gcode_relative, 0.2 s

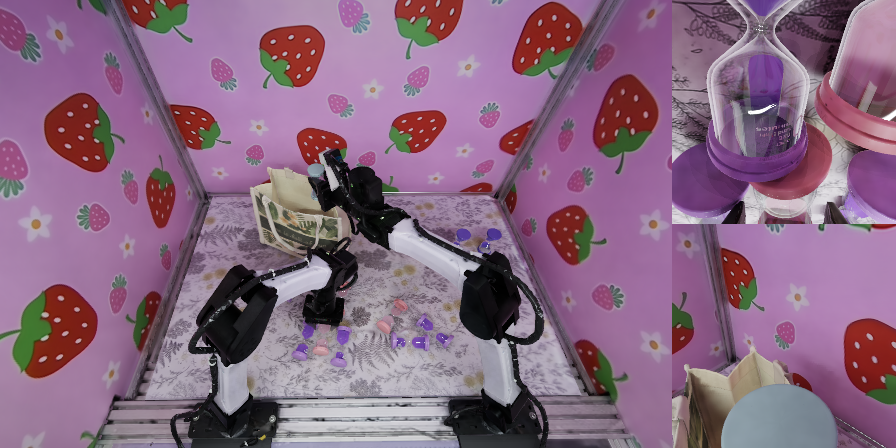R 495 109 328, 76 64 -11, 64 -77 0, 35. L 213 98 48, -18 3 -98, -12 -99 -1, 42. Camera -117 67 880, 64 -1 -77, -1 -100 0

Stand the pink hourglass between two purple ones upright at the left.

T1 G91 G1 X-0.3 Y-0.5 Z0.0 A0.0 B0.0 C0.0 S0.0
T2 G91 G1 X-0.2 Y0.1 Z-6.0 A0.0 B0.0 C0.0 S41.7
